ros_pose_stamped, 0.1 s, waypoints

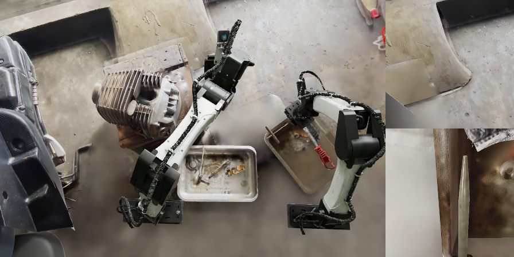R 372 -251 -222, -4 3 -100, -80 -60 1, 4. L 489 74 100, 82 3 -57, 4 -100 1, 36. Camera 75 132 880, 22 3 -97, 3 -100 -2
right_pose: {position: {x: 0.3719, y: -0.2505, z: -0.2221}, orientation: {x: -0.894, y: 0.447, z: 0.026, w: 0.005}}
right_gripper: {position: 0.0041}
left_pose: {position: {x: 0.4889, y: 0.0737, z: 0.1001}, orientation: {x: -0.886, y: -0.017, z: -0.463, w: 0.006}}
left_gripper: {position: 0.0359}

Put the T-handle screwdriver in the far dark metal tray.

right_pose: {position: {x: 0.3427, y: -0.2805, z: -0.2169}, orientation: {x: -0.984, y: 0.179, z: -0.004, w: -0.015}}
right_gripper: {position: 0.0000}
left_pose: {position: {x: 0.4677, y: 0.1066, z: 0.1413}, orientation: {x: -0.900, y: -0.010, z: -0.435, w: 0.003}}
